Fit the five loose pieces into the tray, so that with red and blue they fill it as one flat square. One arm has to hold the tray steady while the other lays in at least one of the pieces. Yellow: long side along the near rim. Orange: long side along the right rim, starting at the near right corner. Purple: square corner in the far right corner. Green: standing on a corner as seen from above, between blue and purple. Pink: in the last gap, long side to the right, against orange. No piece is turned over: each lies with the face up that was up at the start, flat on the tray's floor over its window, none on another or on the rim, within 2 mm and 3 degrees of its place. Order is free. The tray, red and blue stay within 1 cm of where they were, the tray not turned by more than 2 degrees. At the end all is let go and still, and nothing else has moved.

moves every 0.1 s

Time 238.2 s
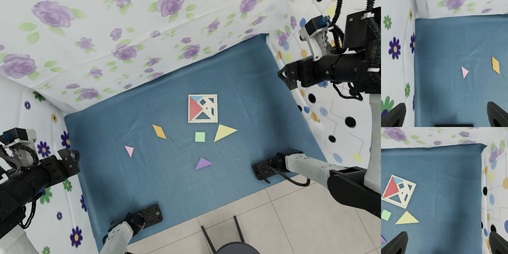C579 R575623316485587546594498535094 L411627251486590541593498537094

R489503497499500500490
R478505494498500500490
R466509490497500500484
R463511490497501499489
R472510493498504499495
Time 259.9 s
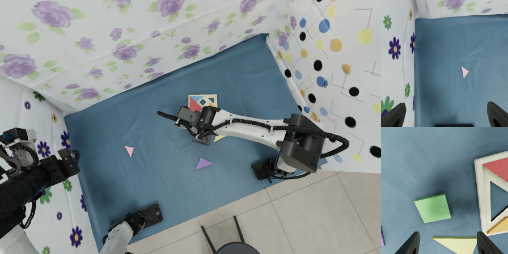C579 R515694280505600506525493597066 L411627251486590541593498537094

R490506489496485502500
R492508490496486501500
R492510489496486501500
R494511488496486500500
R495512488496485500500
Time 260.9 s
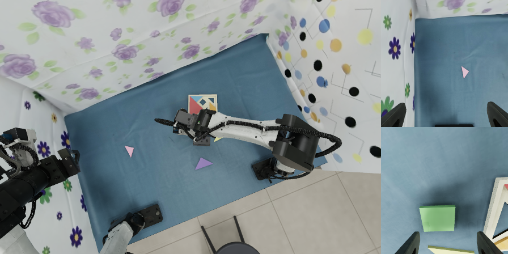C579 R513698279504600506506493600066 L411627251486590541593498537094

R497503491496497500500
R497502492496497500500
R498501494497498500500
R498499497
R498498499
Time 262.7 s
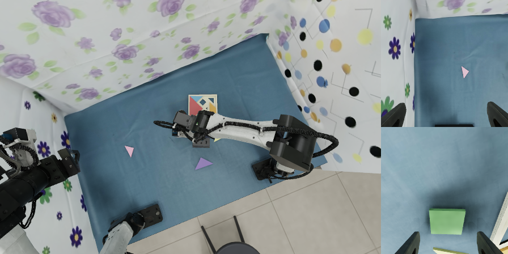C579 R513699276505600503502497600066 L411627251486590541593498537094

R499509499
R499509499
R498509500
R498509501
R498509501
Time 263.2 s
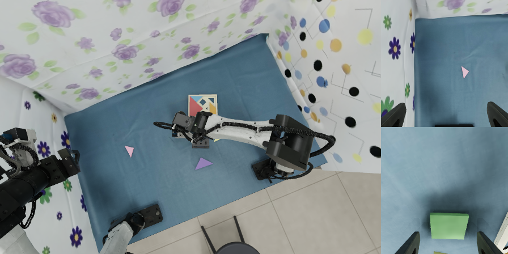C579 R512701276506600502502498600066 L411627251486590541593498537094

R499509501
R500508501
R501507500
R501507500
R502507500
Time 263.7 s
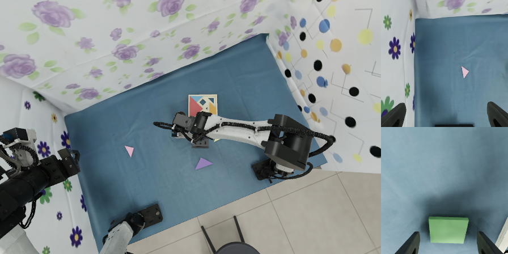C579 R512702276505600503502497600066 L411627251486590541593498537094

R502506500
R501503500
hold
hold
hold
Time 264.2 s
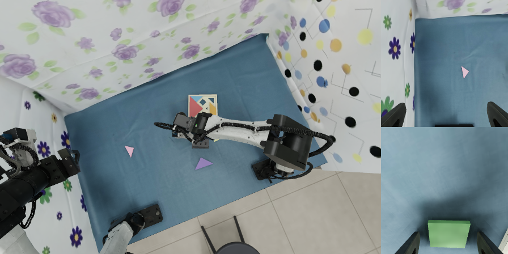C579 R512703276504600503503497600066 L411627251486590541593498537094

hold
hold
R500499500500500500470
R500499500500500500470
R500499500500500500484
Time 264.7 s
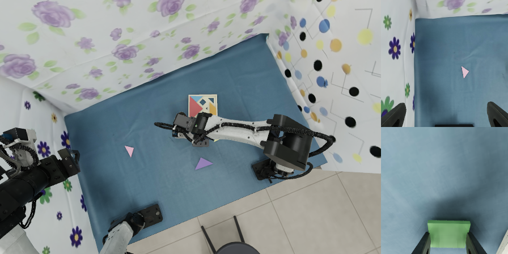C579 R512703276504600503503497600041 L411627251486590541593498537094

R500499500500500500495
R500499500500500500495
R500499500500500500495
R500500500500500500505
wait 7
R500495500
R500490500
R500482500
R500474500
R499465512500493501500
R498459525501486503500
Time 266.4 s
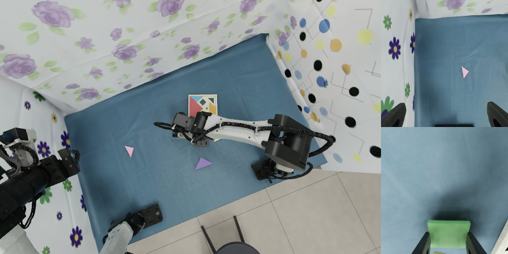C579 R513700276507600502500498600040 L411627251486590541593498537094

R499459537501479503500
R504462546501475503500
R505471535500479501500
R507479534500477500500
R507485536500475499500
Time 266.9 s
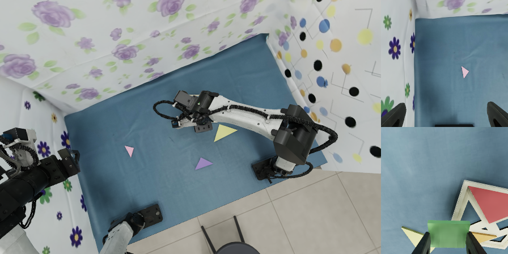C579 R512691290502600504477497597040 L411627251486590541593498537094

R506489530500479499500
R507496537499478498500
R509502538499476497500
R506502532499479498500
R507505532499480498500
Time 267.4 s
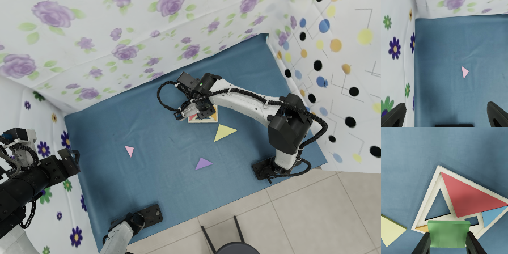C579 R513690304501600504456497590040 L411627251486590541593498537094

R506506529499479498500
R505508530499480499500
R506506523499485499500
R505507518499487499500
R502507515500488500500
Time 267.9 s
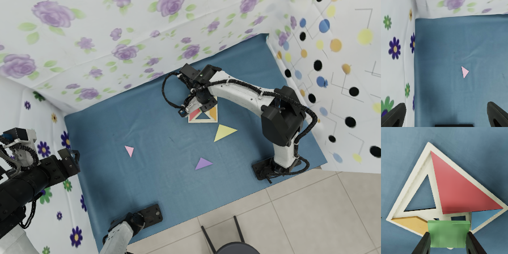C579 R515694311502600503440499580040 L411627251486590541593498537094

R501509515500489500500
R501509516500491501500
R500508517501492501500
R499507516501493502500
R499506516501493502500
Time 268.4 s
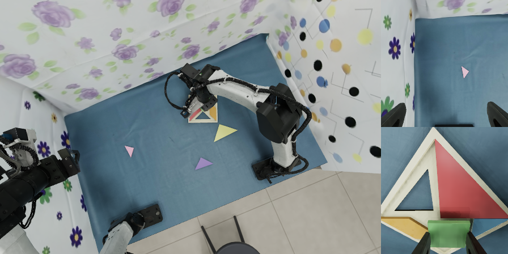C579 R515698313503600502432500574040 L411627251486590541593498537094

R499506516501493502500
R499505515501494502500
R498503513501496502500
R498501512501498502500
R498499511
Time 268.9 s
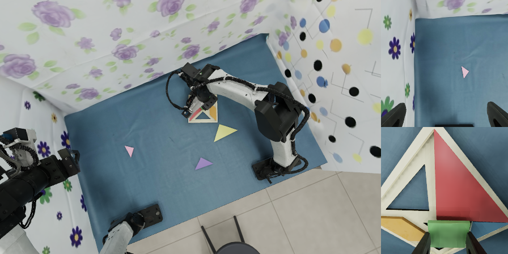C579 R515699314502600502429500570040 L411627251486590541593498537094

R499500510
R499499510
R499500510
R499500509
R499500505
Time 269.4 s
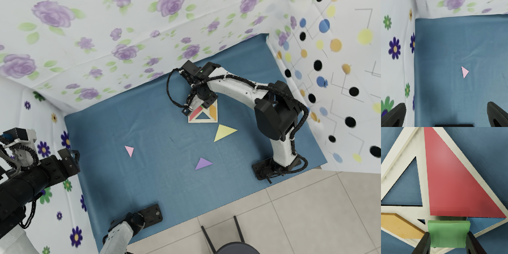C579 R515699317501600503429499570040 L411627251486590541593498537094

hold
hold
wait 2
R500502500
R502504501500502500500
R501504501
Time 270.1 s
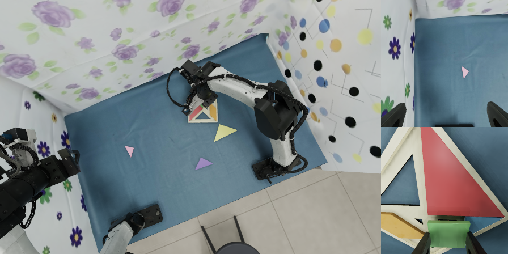C579 R515700317501600504428498570040 L411627251486590541593498537094

R502503500
R503503499
R503503499
R503503499
R503503499
R503503498
R503503498
R503503498
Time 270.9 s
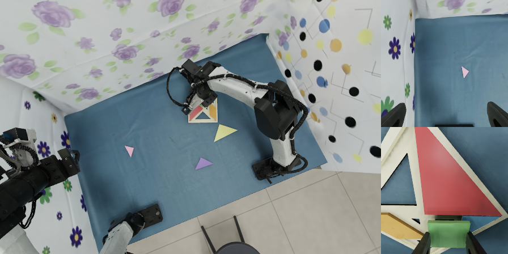C579 R515700318500600504429497570040 L411627251486590541593498537094

R503503497
R503502498
R502501498
hold
hold
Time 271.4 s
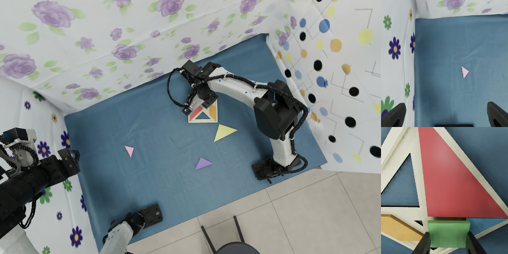C579 R516701317501600503430498571040 L411627251486590541593498537094

hold
hold
R500499500500500500514
R500499500500499500508
hold
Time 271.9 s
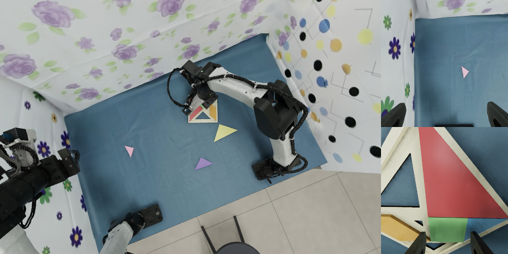C579 R516701317501600503430499571050 L411627251486590541593498537094

hold
hold
hold
hold
hold
hold
R500500500
R500501501
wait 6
R499496500
R499491500
R499483500
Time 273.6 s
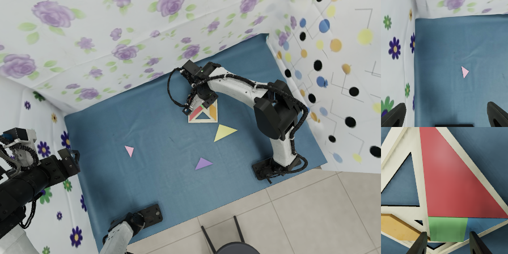C579 R516700317501600503429499571049 L411627251486590541593498537094

R499475500
R506468490500504500507
R514464478500506500507
R522464466500509500511
R524463459501510501507
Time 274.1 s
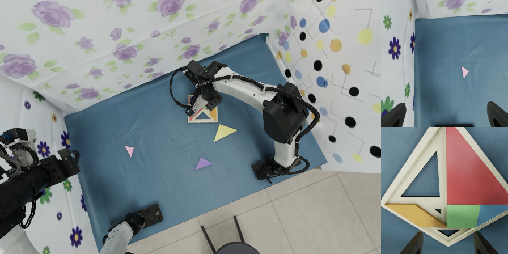C579 R521694313503600502433500574060 L411627251486590541593498537094

R521469462502510502500
R518479460502510501507
R518486460502510502507
R516489464502510502500
R514493467503510504508
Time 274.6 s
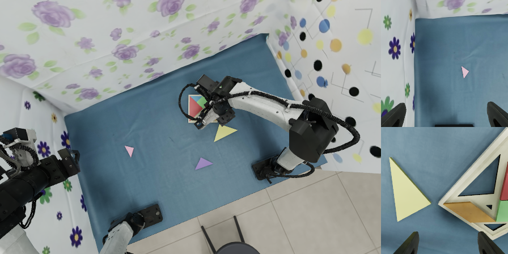C579 R532691297506600500441504581070 L411627251486590541593498537094

R510497470504511505508
R510501470504510505500
R503499480504508505500
R498501488504507506500
R495504493505507506500
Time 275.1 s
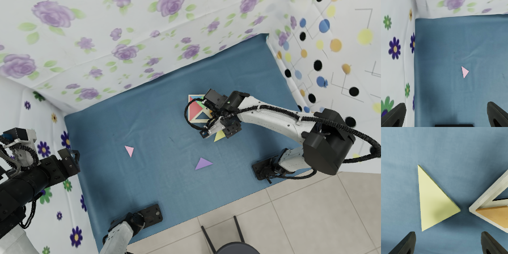C579 R538694288507600500448503586075 L411627251486590541593498537094

R496506491504506505500
R495504492504505505500
R493500495504504506500
R493499496504503506500
R494498496504503505500
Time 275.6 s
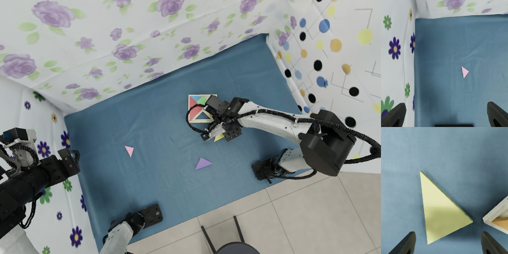C579 R539699285507600500453503588075 L411627251486590541593498537094

R494498495504503505500
R494499495504503505500
R494497496503502505500
R493495498503502505500
R492492499503501505500
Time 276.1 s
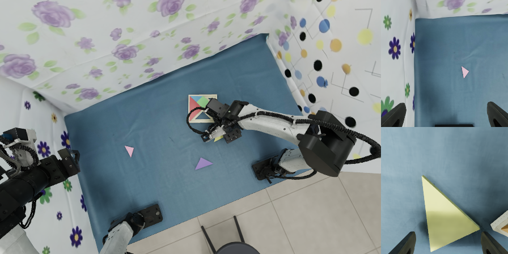C579 R540701284506600501454502589075 L411627251486590541593498537094

R493492499503501505500
R494492498503501504500
R494492498503501504500
R494493498502500504500
R496496500
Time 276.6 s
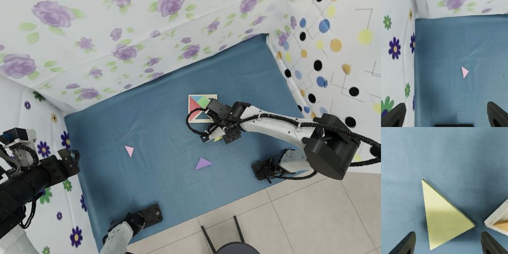C579 R538699284503600503455498589075 L411627251486590541593498537094

hold
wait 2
R500502499
R500504499
R500506499
R500507500
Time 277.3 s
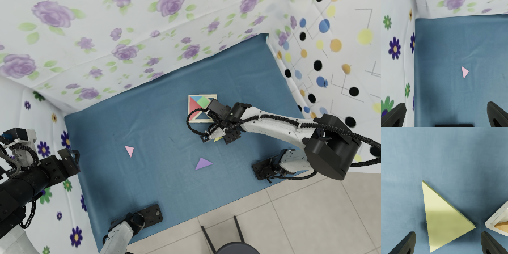C579 R538700283502600503455498589075 L411627251486590541593498537094

R499507500
R499506501
R499505500
R500505500
R501505499
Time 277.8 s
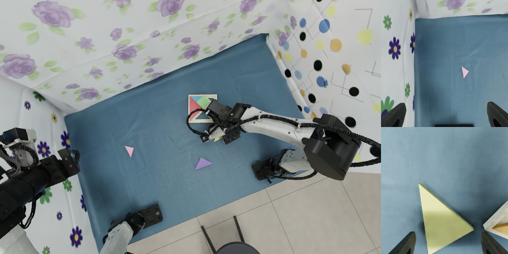C579 R538700284500600504455496589075 L411627251486590541593498537094

R502505499
R502505499
R502505499
R502504499
R502504499
R501502499
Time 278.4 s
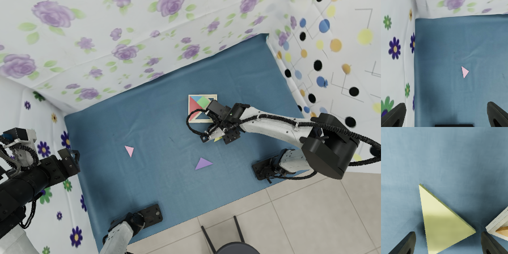C579 R538701283501600503455498589075 L411627251486590541593498537094

hold
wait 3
R500502500
R500503500
R500504500
R500504500
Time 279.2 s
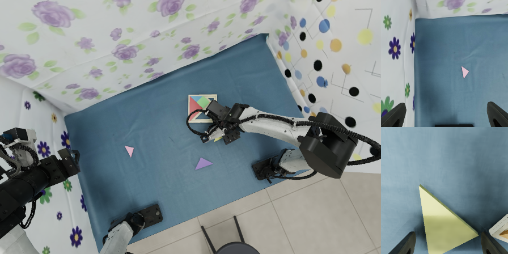C579 R538703283502600503455498589075 L411627251486590541593498537094

R499502501
hold
hold
hold
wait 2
R498500502501500500490
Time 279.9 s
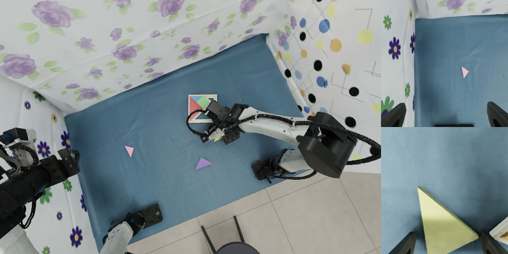C579 R538703283502600503455498589073 L411627251486590541593498537094

R497500504501500500490
R497499504501500500482
R498499504500500499487
R499499503500500499493
R499499503500500499495
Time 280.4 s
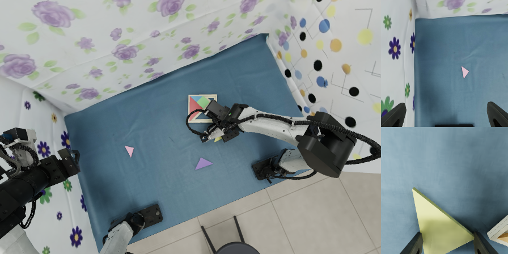C579 R538703284502600504455498589058 L411627251486590541593498537094

R499499503500500499495
R500499503500500499495
R500499502500500499506
hold
hold
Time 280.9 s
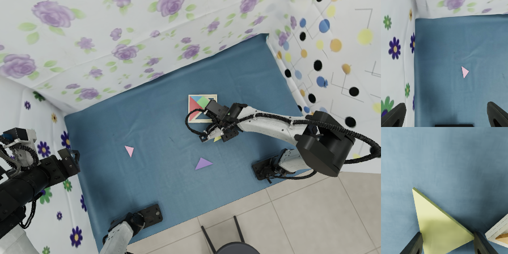C579 R537703284502600503455498589058 L411627251486590541593498537094

hold
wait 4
R501494501
R501490501
R500482501
R499476501
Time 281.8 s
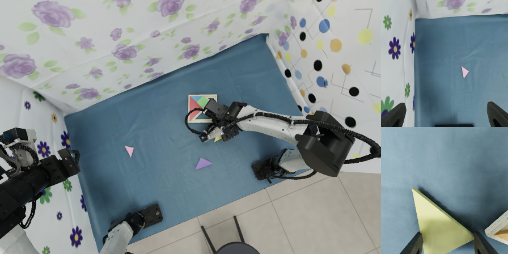C579 R537701284504600502454500589058 L411627251486590541593498537094

R490471508502506501500
R481467516502512502500
R472470524502518502500
R470481526501522500500
R482493518499519498500
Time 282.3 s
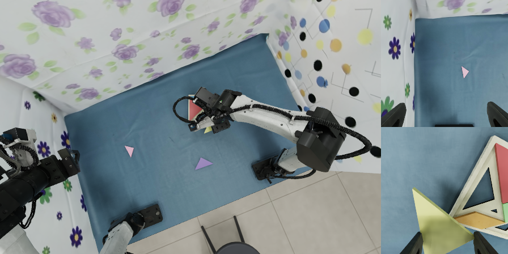C579 R526692292501600504465496594058 L411627251486590541593498537094

R486501517499520497500
R486503517499519498500
R482504520500519499500
R488502515500515500500
R492504511501514500500
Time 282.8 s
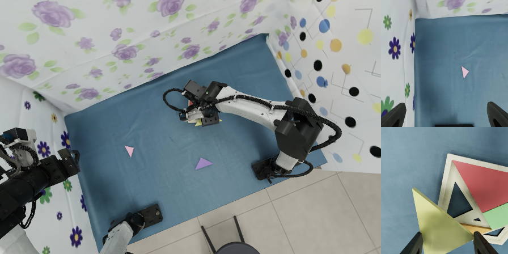C579 R519694297503600502482498598058 L411627251486590541593498537094

R495506509501512500500
R494509510501512500500
R493509510501511501500
R492507511502510502500
R491505512502509503500
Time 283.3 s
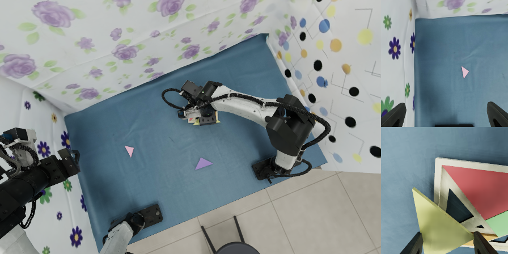C579 R518698298507600500491500600058 L411627251486590541593498537094

R489504512503508503500
R489505513503508504500
R490504512503508504500
R491502511503507504500
R492500510503506504500
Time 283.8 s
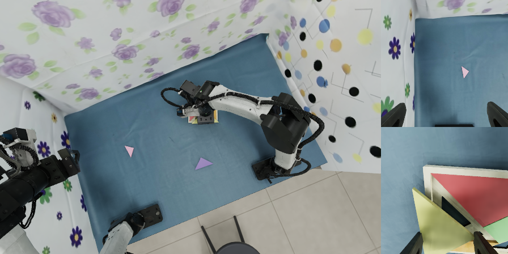C579 R517700299507600500495500600058 L411627251486590541593498537094

R492499510503504504500
R493499510503504503500
R493499509503504503500
R494499508503503503500
R496500505502502502500
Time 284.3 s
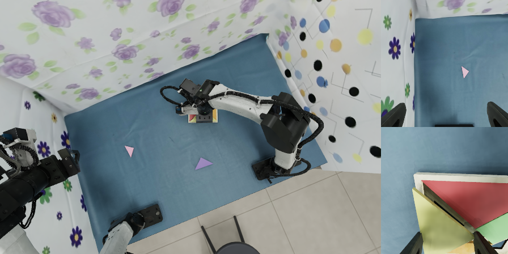C579 R515699301504600502499498600058 L411627251486590541593498537094

R498500502
hold
hold
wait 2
R502502500
R502505501
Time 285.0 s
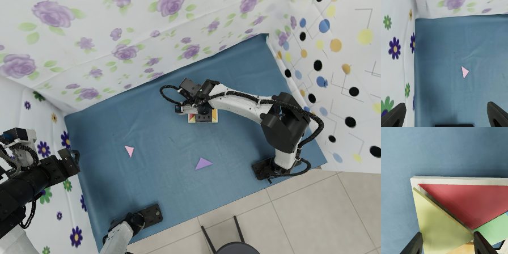C579 R515699301503600503500497600058 L411627251486590541593498537094

R502504501
R502504500
R503504499
R503504499
R503504499
R503504499
R503504499
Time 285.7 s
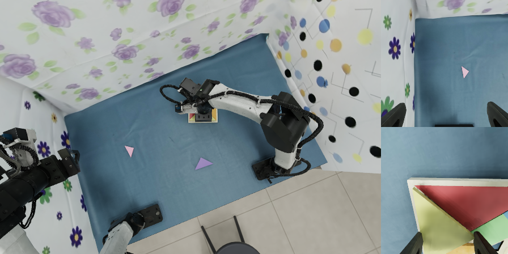C579 R514700302503600503500497600058 L411627251486590541593498537094

R503503499
R503502499
R502502498
R502502498
R502502498
R501501499
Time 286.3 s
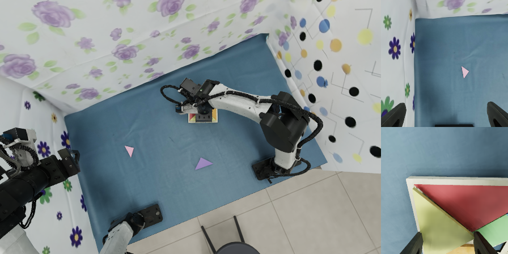C579 R515700302503600502500498600058 L411627251486590541593498537094

hold
hold
hold
R500500500500500500514
R500500500500500500508
hold
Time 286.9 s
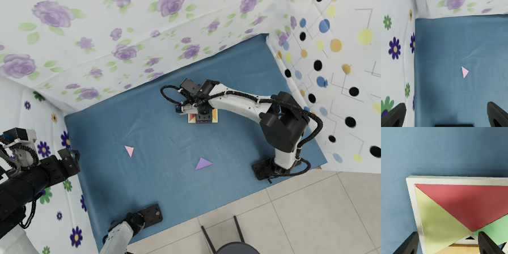C579 R515700302504600502499498600069 L411627251486590541593498537094

hold
hold
hold
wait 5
R500495500 L506502511501506501476
R500490500 L512504522502511502476
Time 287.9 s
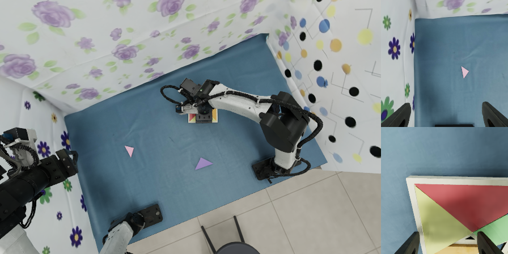C579 R515700302504600502499498600066 L412627252486590542594498535077

R500483500 L520508533504517503464
R500477500 L524513539505520503476
R499475500 L520513534504517502488
R498474496 L521512535506518501476
R499474491500499501500 L524512537507520500476
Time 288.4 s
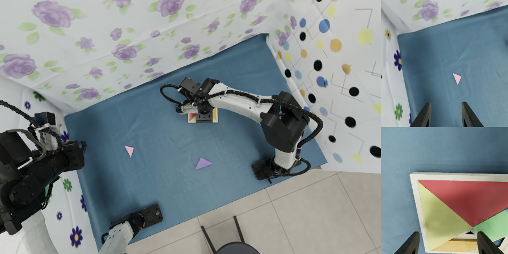C579 R516699301505600501499499600066 L420631263493588547599500514030

R499474489 L524513533506519500488
R498472486501498502500 L528514534507520499476
R496469481502497503500 L530515535507521499476
R495470479502496504500 L528514532507520499493
R498473475501496503500 L530515532507521499500
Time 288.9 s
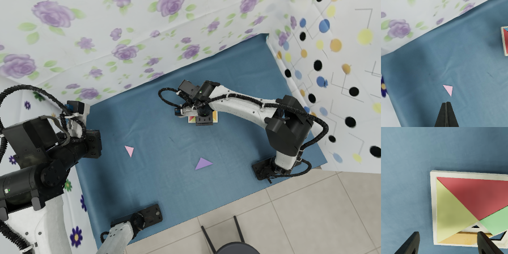C579 R515695297505600502496498600066 L430637273505586552600499491000

R501476473501497501500 L532516532508521498500
R502479474500498501500 L531514529507520498500
R501479472500498501500 L533516529507521498500
R502479471500498502500 L535517530508522498500
R502479474500498502500 L533516526507520497500
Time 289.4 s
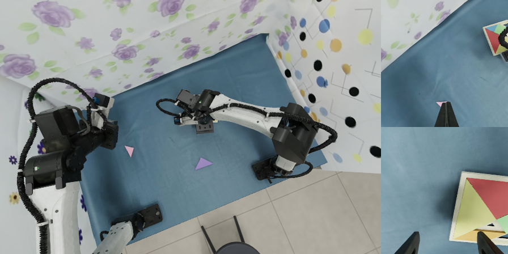C579 R515693289505600502490499599066 L442644282518583553595499469000

R502480472500498502500 L535518526507521497500
R501481472500498502500 L536518526508522496500
R502482473 L534517524507521496500
R501483472500498502500 L536519523507522496500
R502483471500498502500 L538520523507523495500
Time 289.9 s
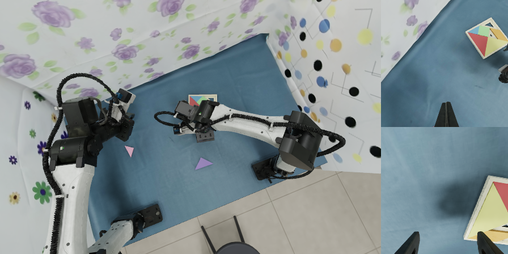C579 R515691281505600502485499599066 L453651290533579552586499448000

R502484473 L536518519507521495500
R501484473500498502500 L538520519506522495500
R501485472500498502500 L539521518507523494500
R502486474 L537520516506521495500
R502487473500499503500 L538522515506522494500
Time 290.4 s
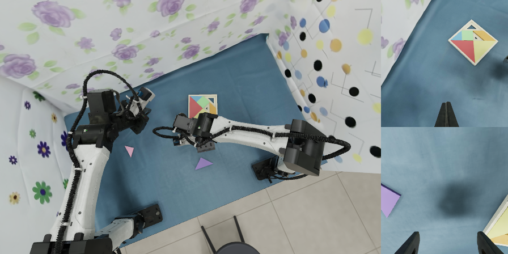C579 R515691272506600502480499598066 L465659297547575546571498430000

R502488473500499503500 L540523514506523493500
R500488476501499504500 L537521512505521493500
R498489475501498504500 L538522511505522493500
R496491475501498505500 L539519512506523493500
R496491477501499505500 L536514512507521493500
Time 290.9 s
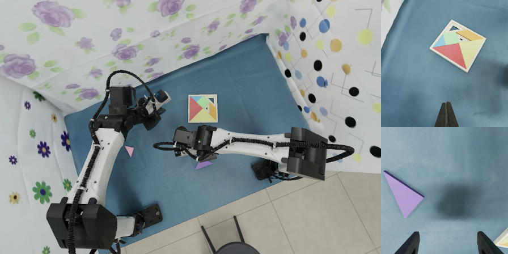C579 R516693263508600502475500597066 L476671300560573534553495415000

R495493477501499506500 L538515512507522492500
R495494477501499506500 L539516510507523491500
R495494479500499506500 L536514509507522491500
R494496479500498506500 L536519505506522491500
R493498481500499506500 L534519502505522491500
